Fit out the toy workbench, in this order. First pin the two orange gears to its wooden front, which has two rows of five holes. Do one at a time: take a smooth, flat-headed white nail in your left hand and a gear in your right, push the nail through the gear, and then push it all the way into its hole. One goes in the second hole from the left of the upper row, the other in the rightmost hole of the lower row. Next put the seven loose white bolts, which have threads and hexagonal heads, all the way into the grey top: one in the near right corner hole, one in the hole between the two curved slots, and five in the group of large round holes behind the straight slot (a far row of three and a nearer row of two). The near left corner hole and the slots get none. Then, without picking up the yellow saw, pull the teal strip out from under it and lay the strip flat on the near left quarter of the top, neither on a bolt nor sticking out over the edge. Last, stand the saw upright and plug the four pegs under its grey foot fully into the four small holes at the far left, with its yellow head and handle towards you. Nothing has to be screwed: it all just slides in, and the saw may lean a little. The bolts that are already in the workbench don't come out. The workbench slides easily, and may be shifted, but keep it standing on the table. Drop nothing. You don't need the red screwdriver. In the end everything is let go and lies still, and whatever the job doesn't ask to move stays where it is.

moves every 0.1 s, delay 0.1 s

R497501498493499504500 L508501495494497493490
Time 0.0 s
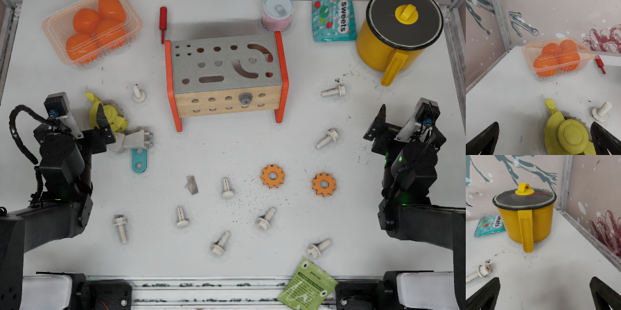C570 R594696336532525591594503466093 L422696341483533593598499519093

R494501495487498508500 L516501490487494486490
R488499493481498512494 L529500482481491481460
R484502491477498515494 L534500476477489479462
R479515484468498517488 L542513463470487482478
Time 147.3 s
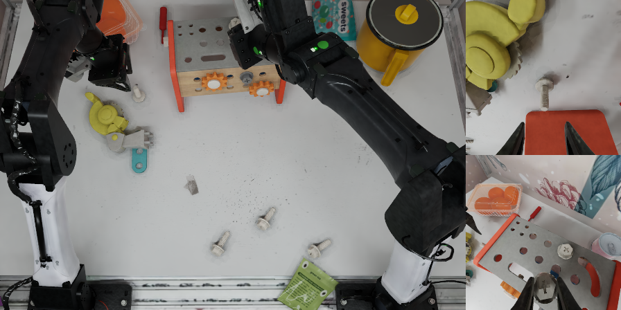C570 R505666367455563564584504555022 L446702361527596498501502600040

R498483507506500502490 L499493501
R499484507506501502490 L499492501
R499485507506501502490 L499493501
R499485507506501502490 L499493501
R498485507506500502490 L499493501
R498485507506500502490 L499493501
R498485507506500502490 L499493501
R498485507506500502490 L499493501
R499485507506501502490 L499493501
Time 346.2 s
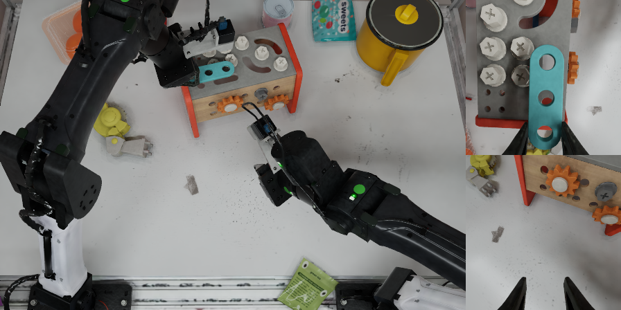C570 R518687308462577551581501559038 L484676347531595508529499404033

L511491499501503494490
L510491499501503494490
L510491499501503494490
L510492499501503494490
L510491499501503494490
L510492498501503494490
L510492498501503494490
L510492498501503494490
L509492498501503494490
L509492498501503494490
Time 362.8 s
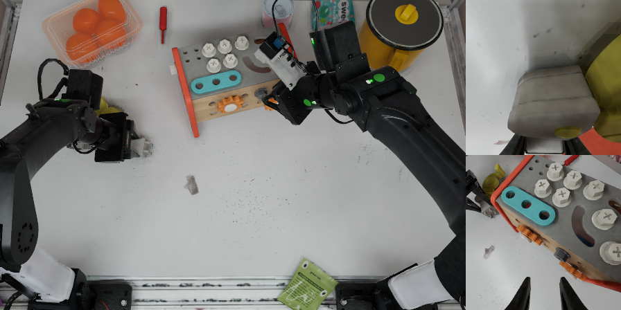C570 R521675344438573528555515582030 L449717327538592508504489599036

R488471546510455535500 L506425509502502500490
R489475536513460537500 L519411524510512497490
R490478529514465538500 L529411530515521495490
R493488516513471537500 L534427528523532492490
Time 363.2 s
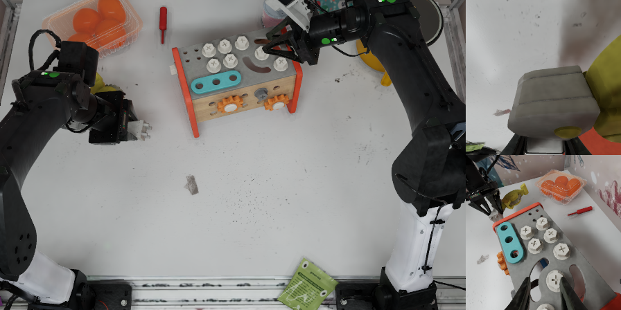C570 R519669366412547510517512598030 L454694335539591514512480597036

R495495509512475535500 L536440525529541490490
R498497497506483526500 L534454524534545490490
R499494493502490517500 L535456528540548490490
R501492488497494510500 L536455533547548491490
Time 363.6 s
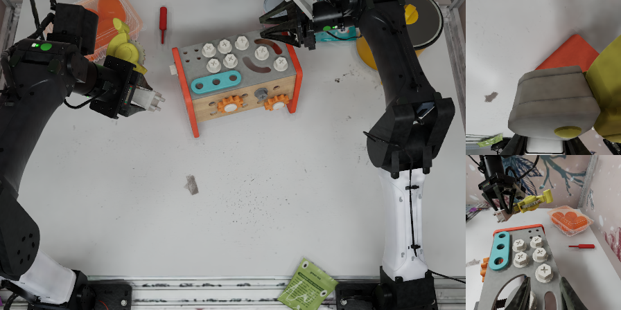C570 R517670370403524497497501600030 L463680341553583518544455578036

R502491491497496507500 L536453537553548491490
R502492493497498506500 L535452538557547492490
R502498494496498505500 L534451539561546492490
R502503495494499503500 L533452538564545493490
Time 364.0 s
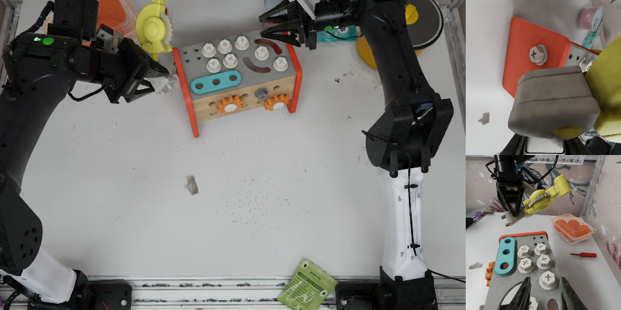C570 R517669369402521495495500600030 L471673348568569524563428529036

R502494496497499503500 L533453537566544494490
R503493496497499503500 L531455535568542494490
R503493496497499503500 L530455533570541495490
R503496496497499503500 L527458530572539495490
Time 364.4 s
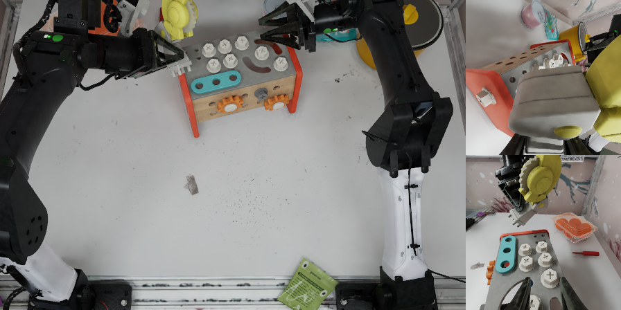C570 R517667369402521495495499600030 L479669357581553526559426467036

R502501496496499503500 L525461527574537495490
R502502497495499503500 L520471522574535495490
R502502497495499503500 L516482517574532496490
R502501497495499503500 L507493509558524496490
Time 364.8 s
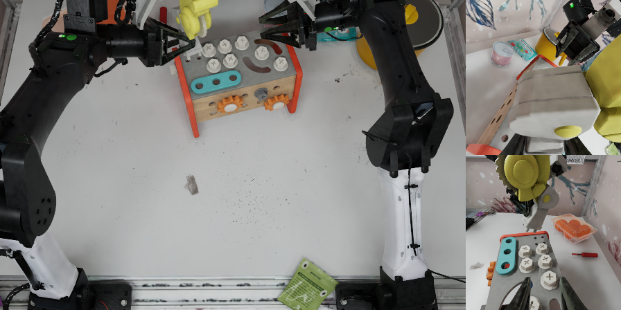C570 R517667369402521495495498600030 L484667364591534525538460417036

R502501497495499503500 L501502503541517496490
R502501497495499503500 L498494501528511496490
R503502497495499503500 L497485502521508496490
R502502497495499503500 L497480502516506496490
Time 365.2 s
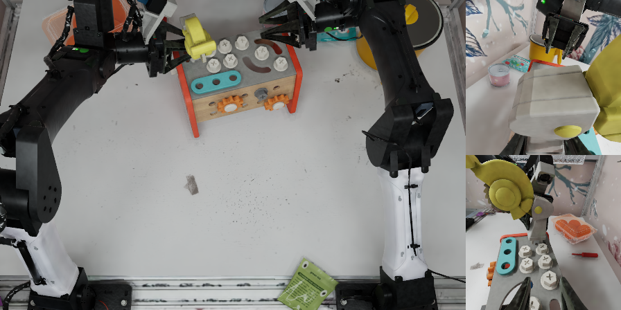C570 R517667369402521495494499600030 L485672364594527522528481406036

R502502498496499503500 L498482501513505497490
R502503498496500502500 L498483501511504497490
R502503499497500502500 L498484501510504497490
R502503499497500502500 L498484501509504497490
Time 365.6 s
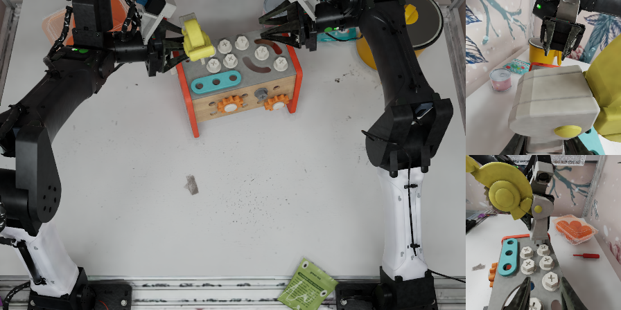C570 R517669369402520494494501600030 L485671364594526522526484405036

R503497498 L498484501509504497490
R503494498 L497484501509503497490
R503494497497500502500 L498484501508503497490
R503493497498500502500 L498484501508503497490
